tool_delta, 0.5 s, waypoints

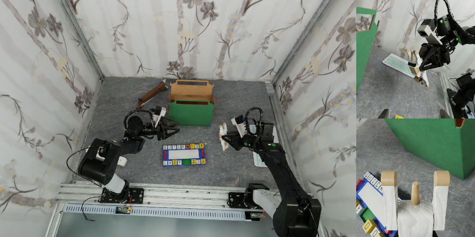R 228 817 376, -72 52 46, 68 39 62, 25. L -7 766 398, 100 -4 7, 5 -42 -91, 46. Camera 974, 0 86 50, 100 0 0

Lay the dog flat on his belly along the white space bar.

R556436544547521486475 L495503501497500500501
